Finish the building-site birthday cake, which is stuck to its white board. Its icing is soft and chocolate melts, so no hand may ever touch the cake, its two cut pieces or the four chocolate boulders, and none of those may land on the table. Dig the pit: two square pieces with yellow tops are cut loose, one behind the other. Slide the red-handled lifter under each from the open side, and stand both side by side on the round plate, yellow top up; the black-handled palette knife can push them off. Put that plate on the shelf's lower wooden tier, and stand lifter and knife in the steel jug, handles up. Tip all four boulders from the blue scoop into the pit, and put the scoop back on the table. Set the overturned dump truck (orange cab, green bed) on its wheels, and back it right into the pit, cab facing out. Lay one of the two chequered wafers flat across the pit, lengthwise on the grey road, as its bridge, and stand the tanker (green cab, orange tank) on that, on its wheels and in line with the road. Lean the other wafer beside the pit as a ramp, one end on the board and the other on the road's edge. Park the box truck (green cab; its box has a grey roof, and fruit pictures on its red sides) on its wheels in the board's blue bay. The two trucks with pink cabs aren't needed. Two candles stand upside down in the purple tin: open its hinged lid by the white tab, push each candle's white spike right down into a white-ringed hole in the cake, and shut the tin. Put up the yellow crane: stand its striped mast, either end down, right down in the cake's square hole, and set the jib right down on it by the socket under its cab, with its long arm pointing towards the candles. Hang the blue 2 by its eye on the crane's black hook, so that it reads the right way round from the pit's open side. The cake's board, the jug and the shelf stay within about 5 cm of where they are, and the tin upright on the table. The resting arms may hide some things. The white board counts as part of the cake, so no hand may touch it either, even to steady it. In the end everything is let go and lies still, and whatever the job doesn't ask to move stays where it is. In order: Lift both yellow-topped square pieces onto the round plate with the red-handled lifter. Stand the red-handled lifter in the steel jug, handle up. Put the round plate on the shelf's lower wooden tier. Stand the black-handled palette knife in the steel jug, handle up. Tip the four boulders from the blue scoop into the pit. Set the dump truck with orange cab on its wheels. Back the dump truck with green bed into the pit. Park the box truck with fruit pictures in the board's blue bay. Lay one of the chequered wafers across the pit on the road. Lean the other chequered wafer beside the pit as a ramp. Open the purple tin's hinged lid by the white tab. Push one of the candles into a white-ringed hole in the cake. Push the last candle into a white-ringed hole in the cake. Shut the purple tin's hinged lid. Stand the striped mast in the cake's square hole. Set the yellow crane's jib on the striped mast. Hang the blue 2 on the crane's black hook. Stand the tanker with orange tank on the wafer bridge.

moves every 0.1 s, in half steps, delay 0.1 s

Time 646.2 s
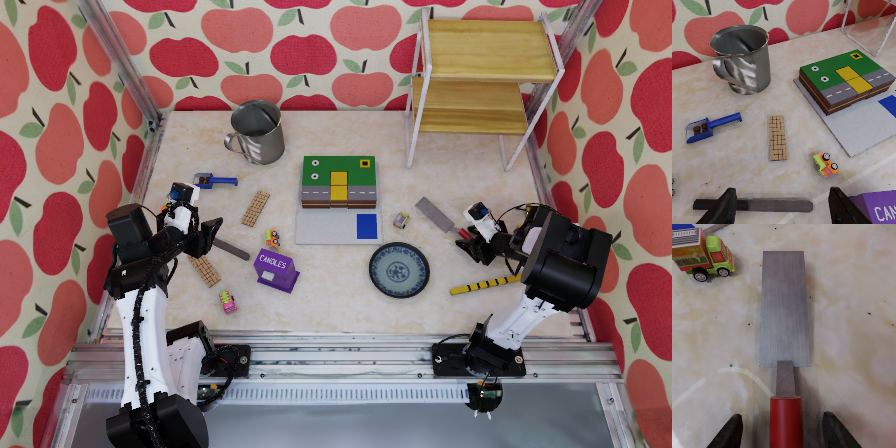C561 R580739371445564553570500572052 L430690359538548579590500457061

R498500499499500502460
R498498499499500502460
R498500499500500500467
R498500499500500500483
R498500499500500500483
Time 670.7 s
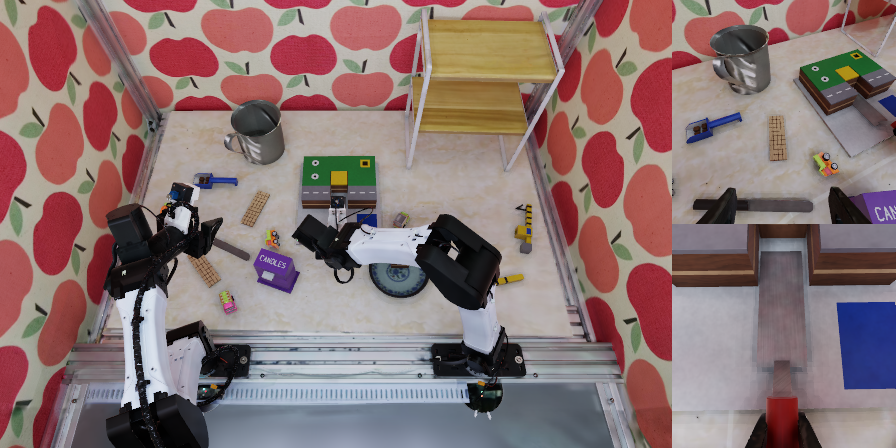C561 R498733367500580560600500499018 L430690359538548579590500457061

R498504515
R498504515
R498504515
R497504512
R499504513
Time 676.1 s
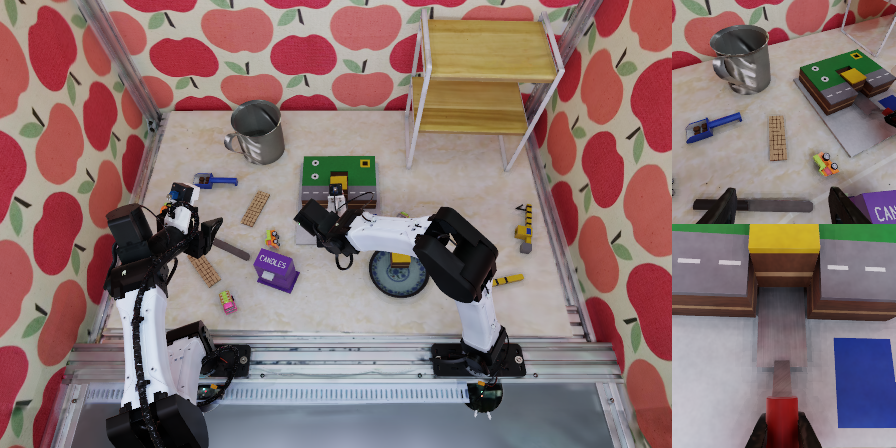C561 R499731373502580559600496502018 L430690359538548579590500457061

R507426474521488512490
R513436478519482511490
R516438489519480511490
R519440493521476512490
R520442494521476512490
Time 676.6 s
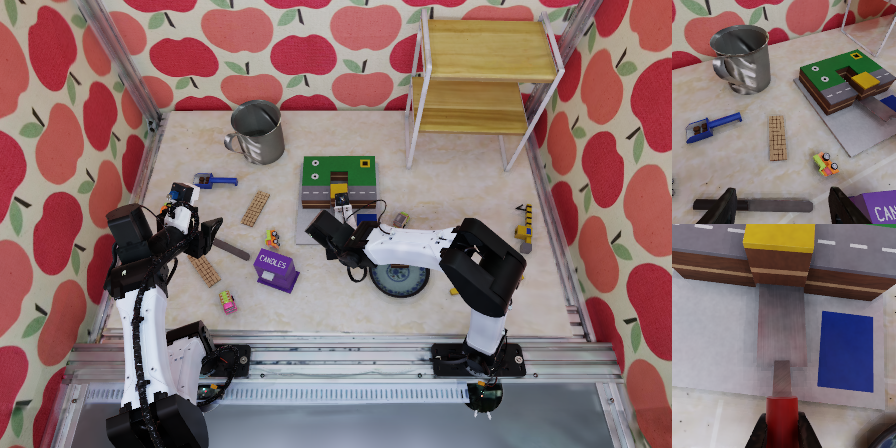C561 R504729364494581559599497514018 L430690359538548579590500457061

R520442494521474512490
R520442498521476512490
R508444507519484511490
R504446509519486511490
R503450511519490511490
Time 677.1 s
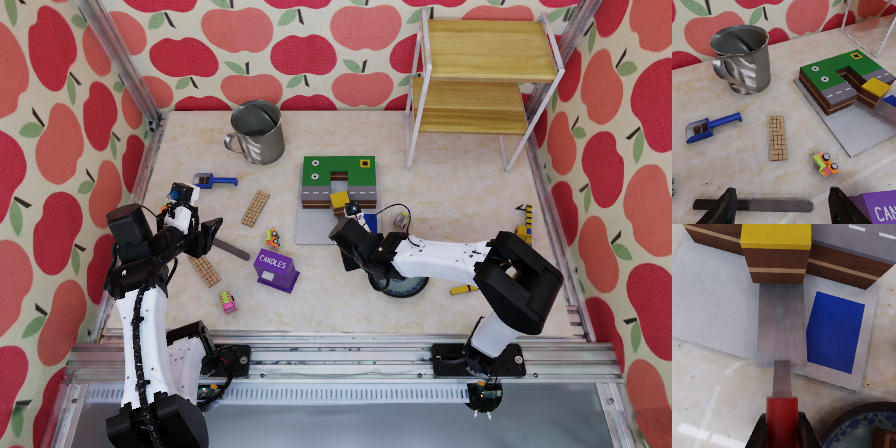C561 R510728359484581557596498529018 L430690359538548579590500457061

R511454509518492509490
R510450511520494510490
R505448515519496511490
R505450515519498511490
R506448518521498512490
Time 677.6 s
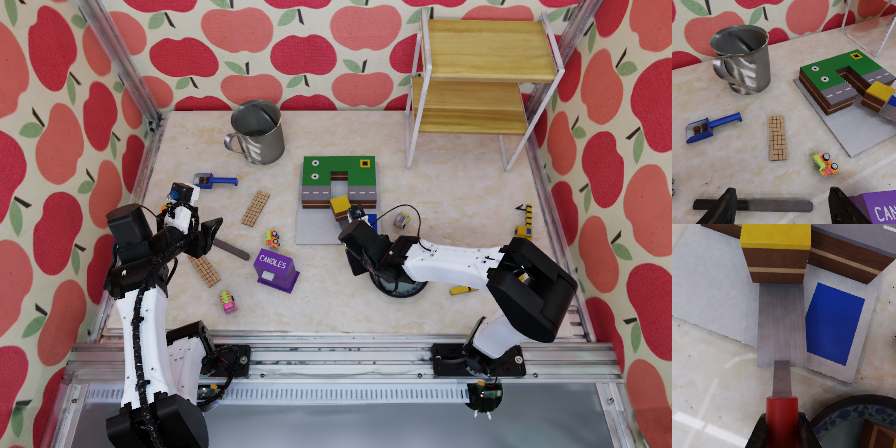C561 R513728356481581555593498536018 L430690359538548579590500457061

R509450517521500512490
R503450518521500512490
R497450521521502512490
R493450524521504512490
R493452524519504511490
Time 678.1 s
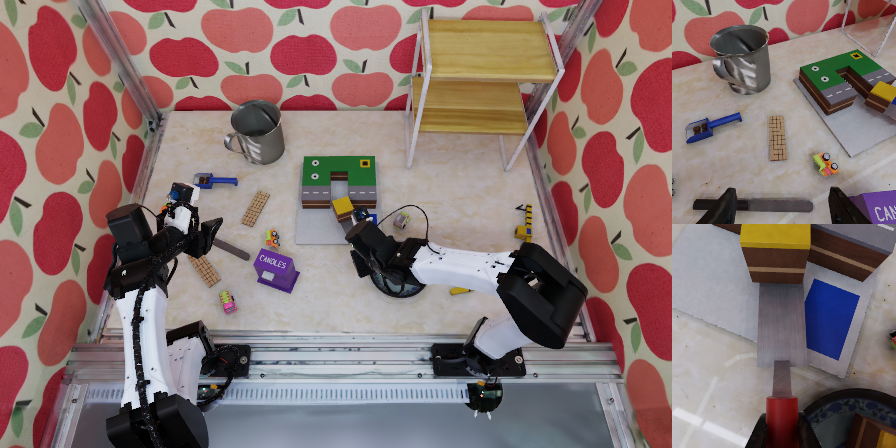C561 R515727355479581554592498539018 L430690359538548579590500457061

R493452524519504511490
R493452524519504511490
R494456522517506510490
R499470518515506507490
R503486514508506502490
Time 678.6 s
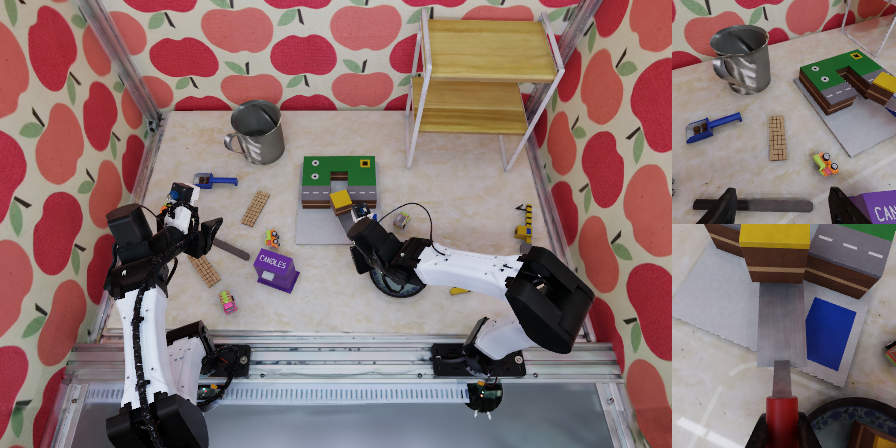C561 R514723357475577559592501539018 L430690359538548579590500457061

R505496508
R503500502
hold
hold
hold
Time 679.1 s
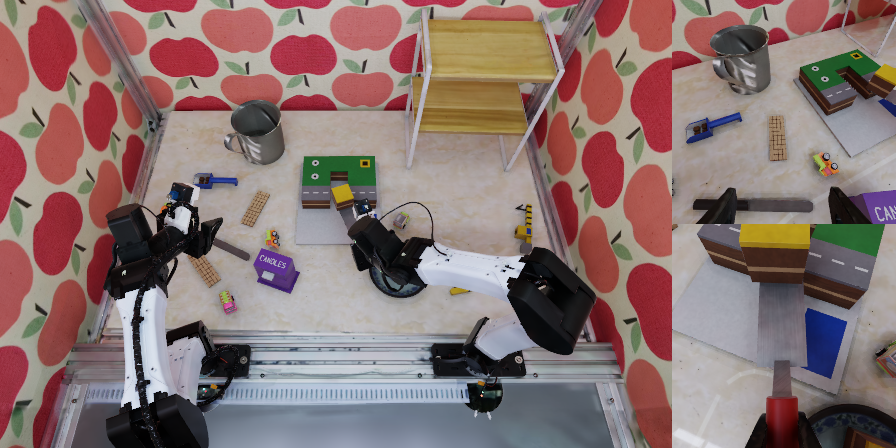C561 R514721359476575562593500537018 L430690359538548579590500457061

hold
R504502493500490500490
R508504486497480501490
R520504482497470501490
R523502481497466501490
R521500480496462502490
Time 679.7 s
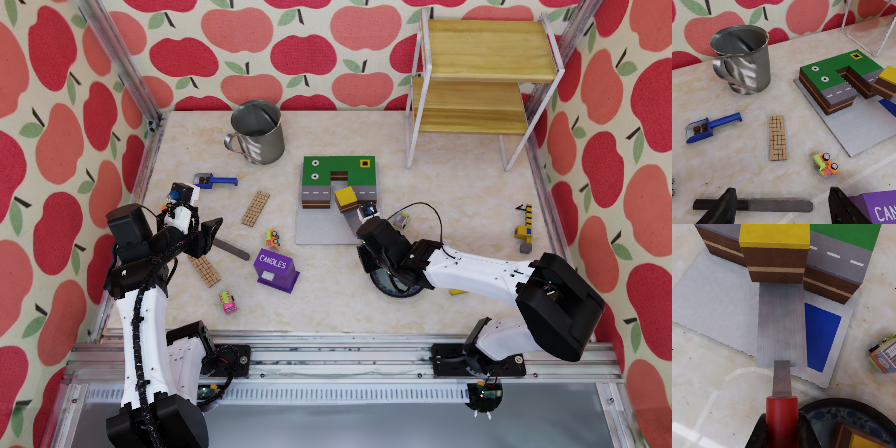C561 R518722357474575560591499541018 L430690359538548579590500457061

R518500478496460502490
R519502476496458502490
R518504474496456502490
R518506471496456502490
R517506468493454503490
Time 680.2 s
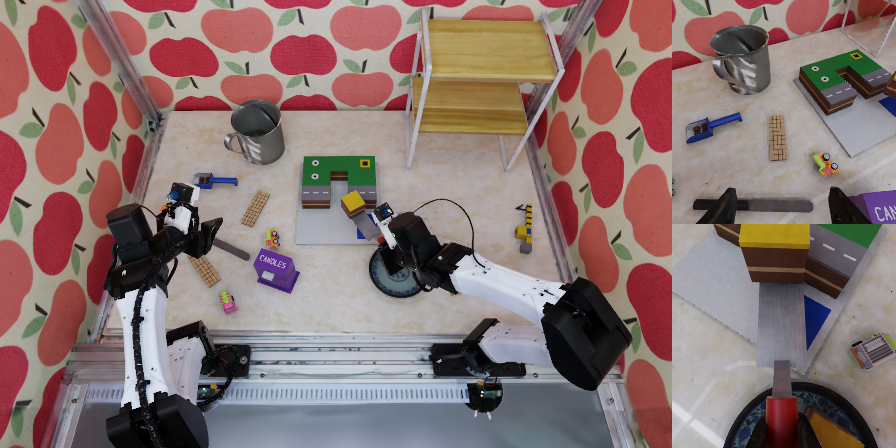C561 R527721356464575555583499555018 L430690359538548579590500457061

R518506466493454503490
R517508464493454503490
R517508461493454503490
R516508458492452502490
R517508456491452504490
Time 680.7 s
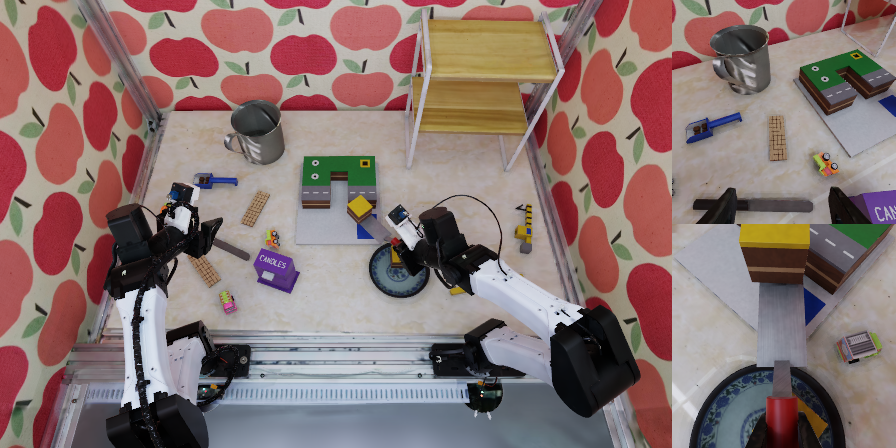C561 R535721355456574550573498568018 L430690359538548579590500457061

R516508454490452505490
R517506449491452506490
R513504447490452508490
R511500446492452509490
R510498445491452511490
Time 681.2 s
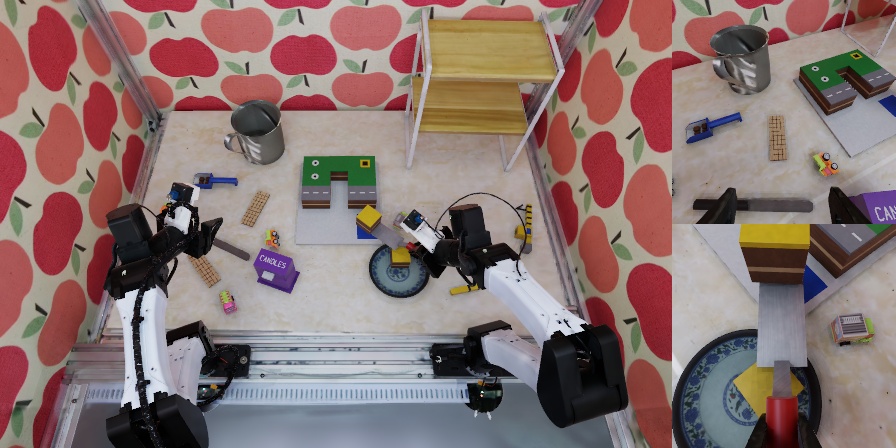C561 R544722352450576541561497579018 L430690359538548579590500457061

R510492448493452512490
R508486451493452515490
R508484451493454515490
R508486449492456514490
R508486440491458515490
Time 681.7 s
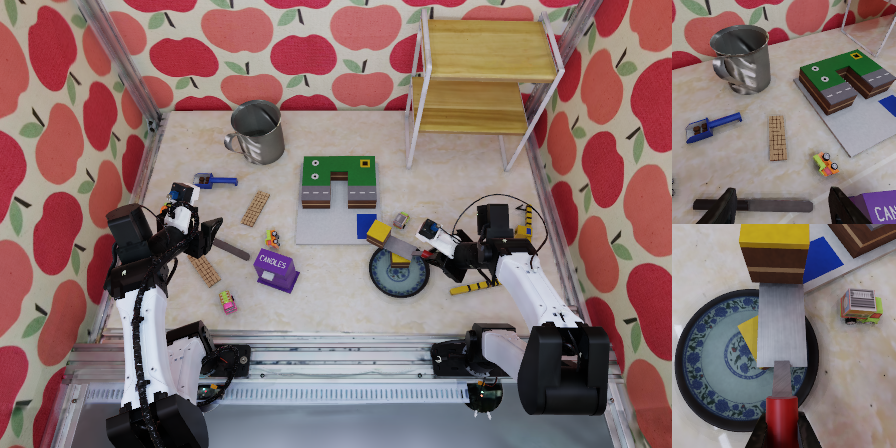C561 R553723348446578532546496589018 L430690359538548579590500457061

R509486435490460517490
R509484431489464519490
R507482427489468519490
R492480439488474521490
R490480440486478520490
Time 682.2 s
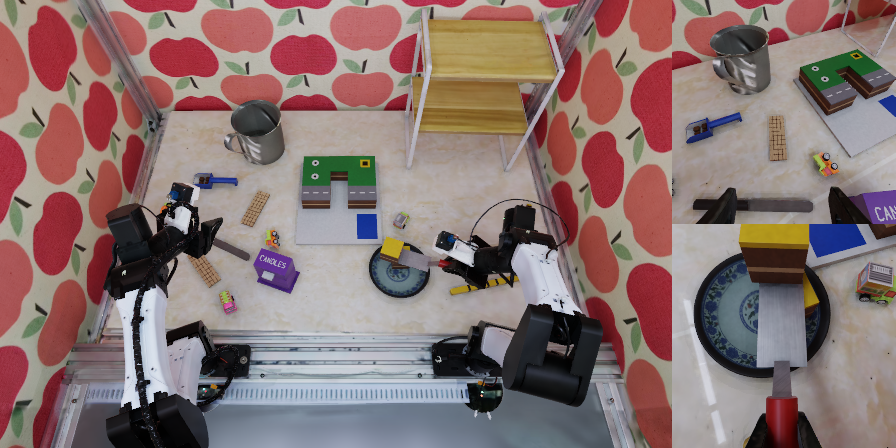C561 R562723342445580524532494594018 L430690359538548579590500457061

R489480444486480520490
R493482449486486520490
R493482454487488518490
R490482459485490517490
R491480462486490515490
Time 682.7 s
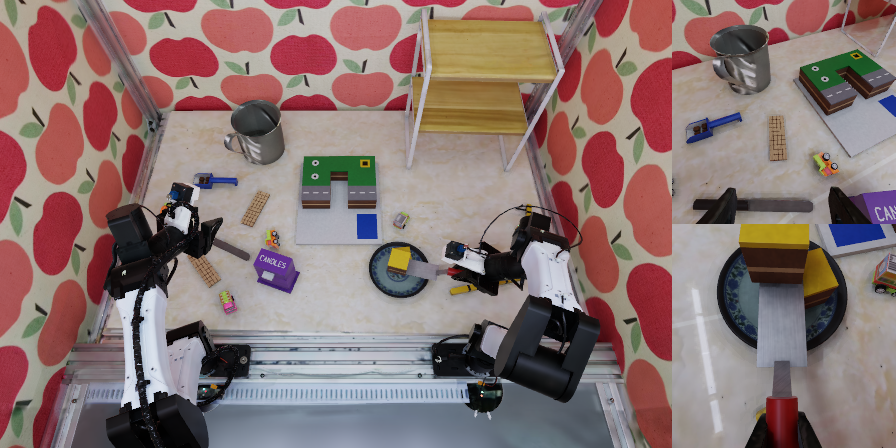C561 R566723337444580520525493597018 L430690359538548579590500457061

R488482465486492515490
R488482465485496517490
R488484465482498517490
R487484467482500517490
R481484470481500519490
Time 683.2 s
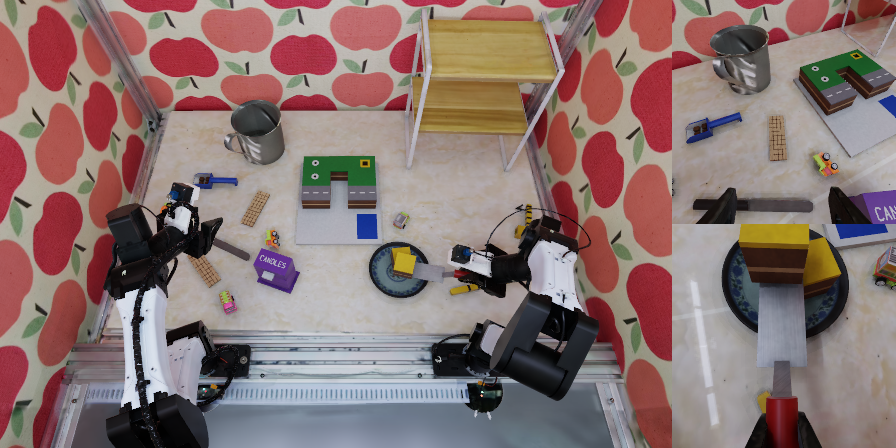C561 R570722336445581520523491597018 L430690359538548579590500457061

R476486469483500520490
R474486470483500520490
R473486472483500520490
R473486472481500519490
R473486472481500519490
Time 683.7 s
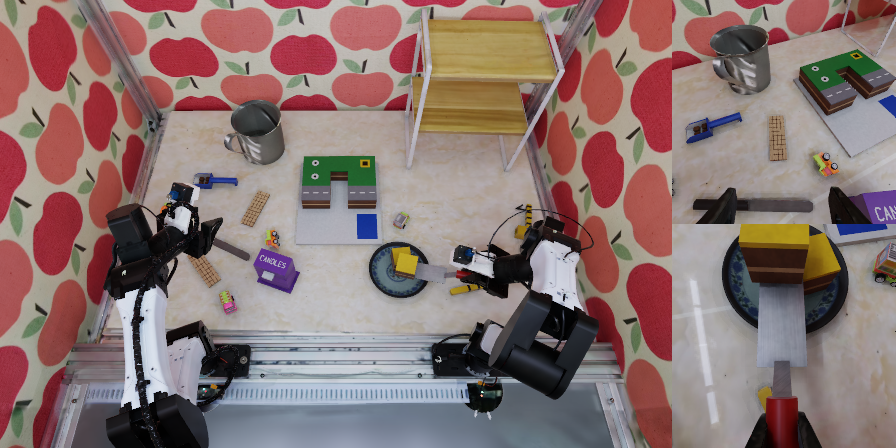C561 R571722336446581520523492597018 L430690359538548579590500457061

R473484475484500518490
R476486478488500516490
R478486482491500515490
R480488486493500512490
R486492492495500509490
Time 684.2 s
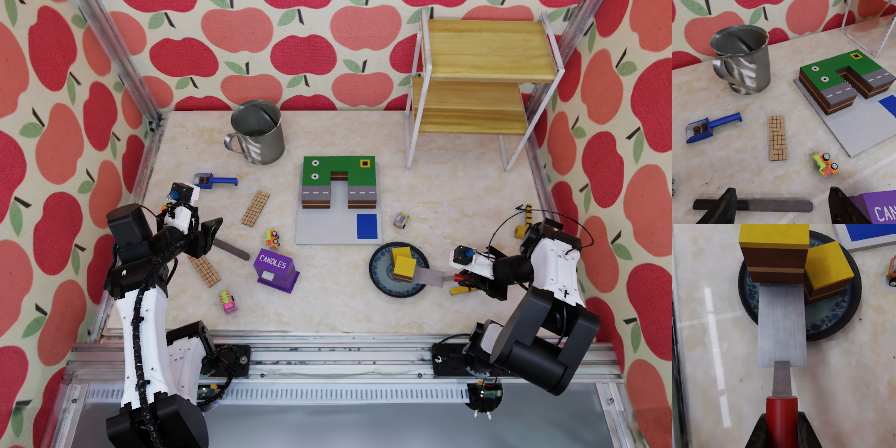C561 R569721333442580515523498597018 L430690359538548579590500457061

R491494495497500505490
R497498498
hold
hold
hold
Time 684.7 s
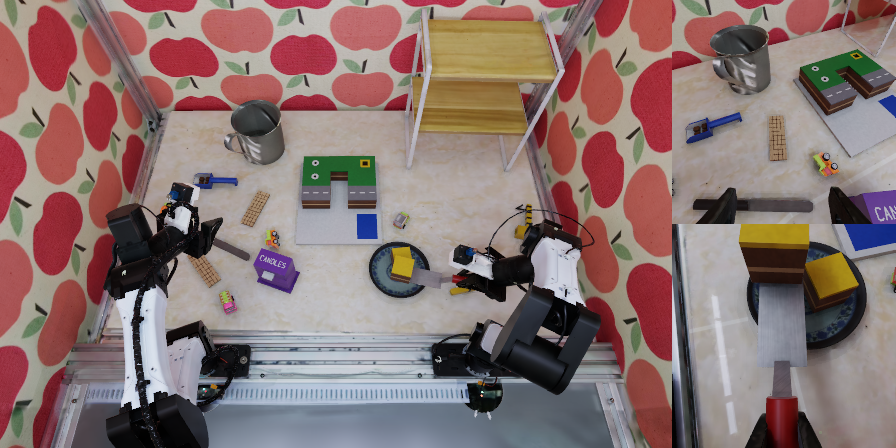C561 R567720332439578513523501597018 L430690359538548579590500457061

hold
R502508501503500499490
R503516499505500499490
R504532500507500497490
R504546500507502497490
R503552499502502497490
R504552500500502496490
R503542502499504490490
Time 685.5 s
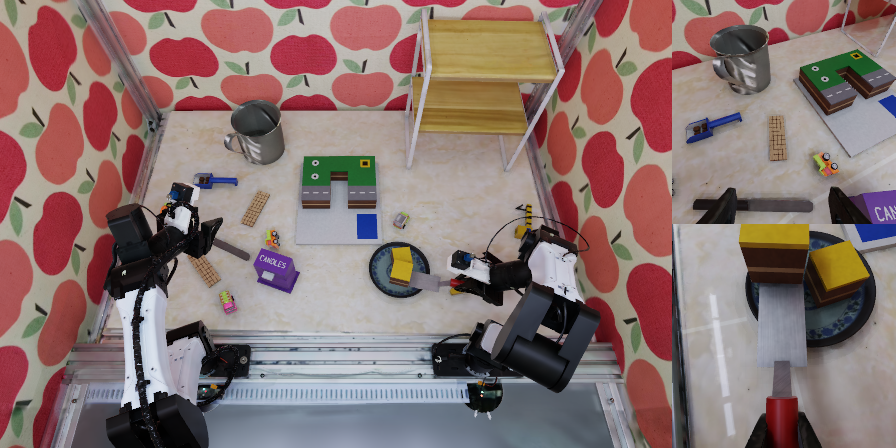C561 R567725331439578514523500597018 L430690359538548579590500457061

R504532500495504485490
R505520503494504480490
R508514502492504474490
R510512503493506473490
R511508504493506473490
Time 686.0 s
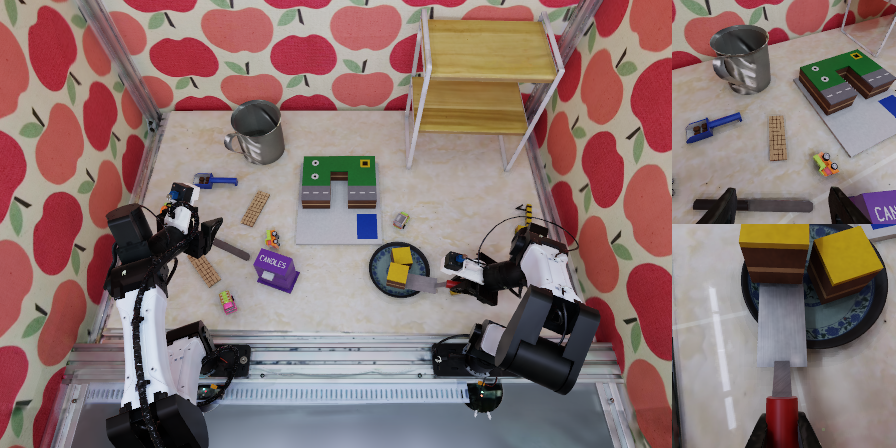C561 R566728332442580513522501597018 L430690359538548579590500457061

R513506506495506474490
R514504508497506475490
R514500511498506476490
R516498512498506476490
R516496512499508474490
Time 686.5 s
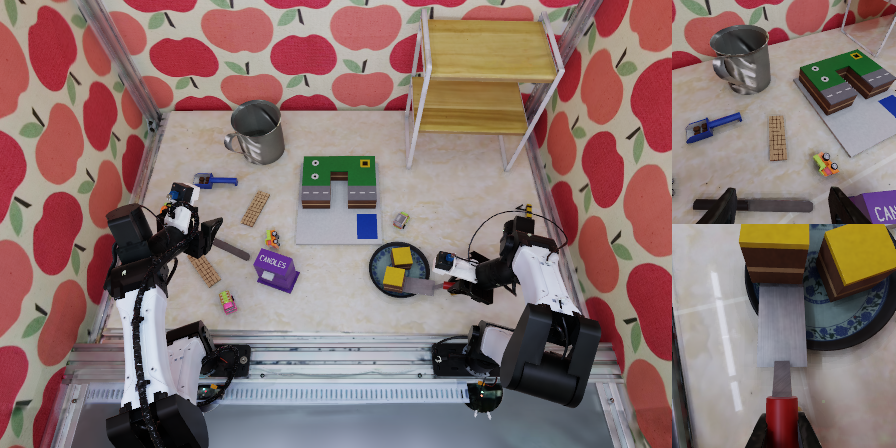C561 R564728331450586508522503598018 L430690359538548579590500457061

R515494509499508474490
R515492507499508474490
R515490509498508476490
R514488511498506476490
R511486513500506477490
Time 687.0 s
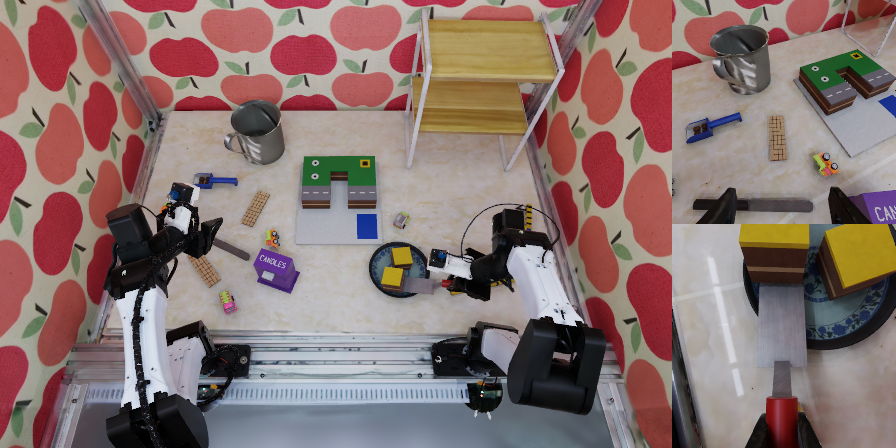C561 R563725332458591506522503598018 L430690359538548579590500457061

R509490512503504479490
R510494511504502481490
R513498510505504484490
R515500509504504486490
R517500510506504487490
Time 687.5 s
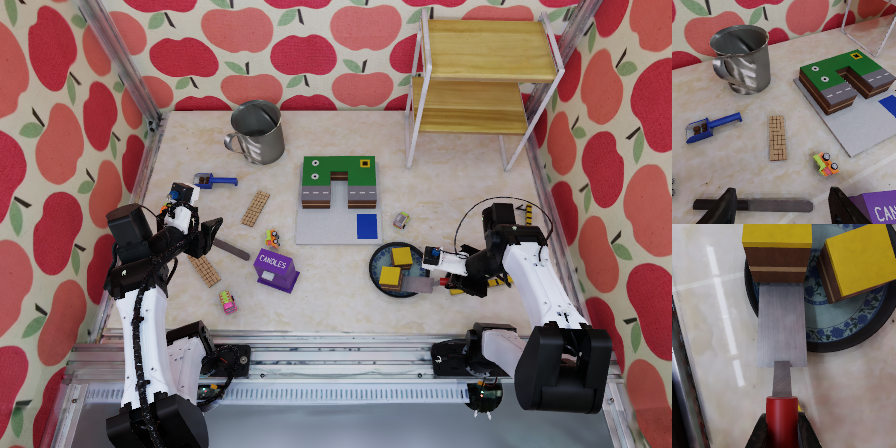C561 R562723332463593505521504598018 L430690359538548579590500457061

R517502510506504487490
R517502510506502487490
R517502510507502488490
R514502511506502490490
R511502509505502491490
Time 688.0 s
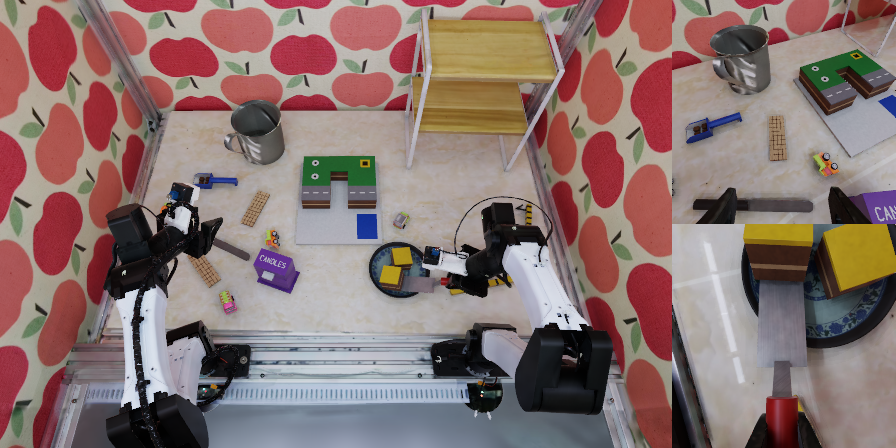C561 R563723332466594505522503597018 L430690359538548579590500457061

R506500509
R505500508
R505502508
R503502507
R502502504
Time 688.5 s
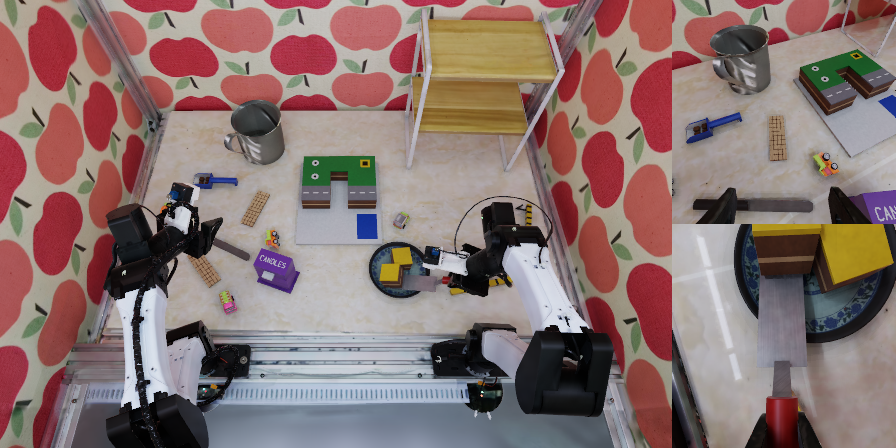C561 R563723333468594507523501597018 L430690359538548579590500457061

hold
hold
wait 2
R506498494498498499490
R513494489497498498490
R520492486496496495490
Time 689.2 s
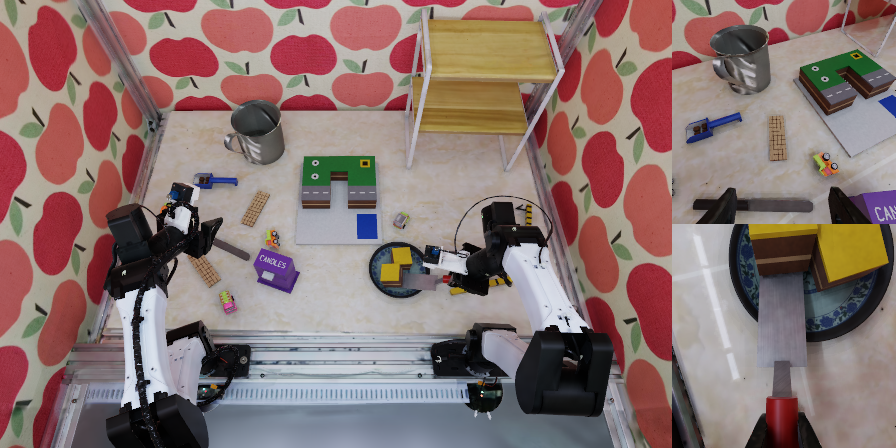C561 R564723333469595508523500597018 L430690359538548579590500457061

R524488484495496497490
R521486480495494497490
R520486479494494499490
R520484479495492501490
R521484480496492502490
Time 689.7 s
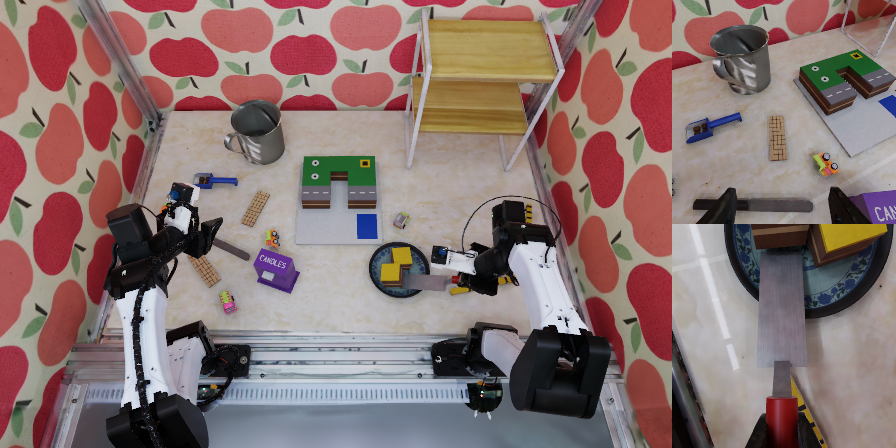C561 R569722332473596507524499597018 L430690359538548579590500457061

R512486484495492504490
R507488485497492505490
R506490487497492505490
R509490489499496506490
R508490491499496506490
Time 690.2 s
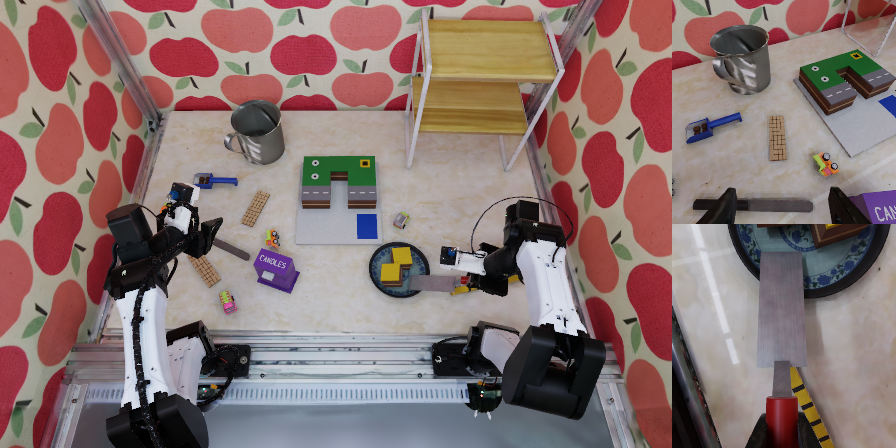C561 R573720332475596507523499597018 L430690359538548579590500457061

R506490490499498506490
R506490490497500505490
R503492490497500505490
R499492490496498507490
R495494490496496507490
